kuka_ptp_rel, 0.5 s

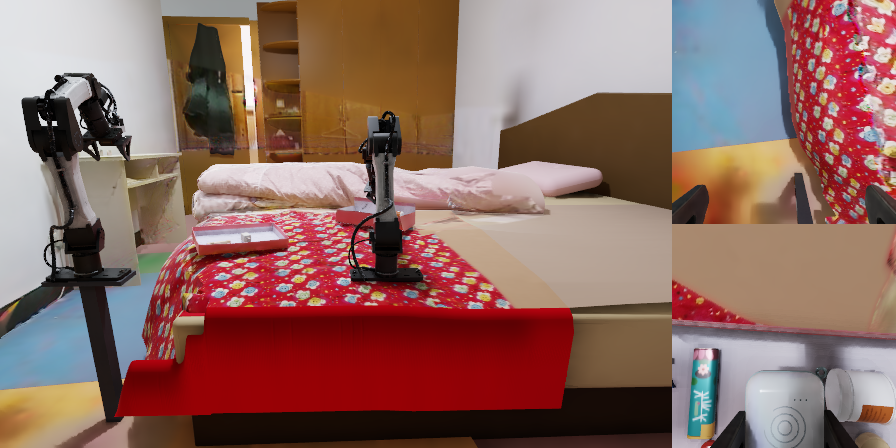R joints -2 113 90 -39 14 23, 480 -465 105, 45 -26 -85, -47 -88 2, 44. L joints 13 78 99 -84 6 12, 275 455 307, 47 0 -88, -2 -100 -1, 94. Camera -961 -251 404, 97 -2 -26, -2 -100 0

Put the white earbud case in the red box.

R: PTP_REL {A1 -0.23, A2 2.50, A3 -3.36, A4 6.06, A5 0.06, A6 -0.26}
R: GRIP(37.8)
